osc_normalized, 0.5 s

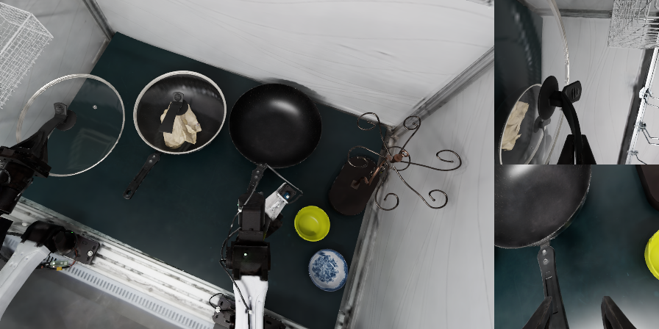R 321 -233 170, 67 -2 -74, -32 -91 -27, 45. L 247 345 292, 97 18 -16, 15 7 99, 5. Camera 174 -233 939, 28 11 -95, 36 -93 0

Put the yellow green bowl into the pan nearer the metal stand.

[-0.023, -0.317, -0.167, -0.293, 0.124, 0.101, 0.07, 0.000, 0.001, 0.000, 0.003, 0.007, 0.000, 1.00]
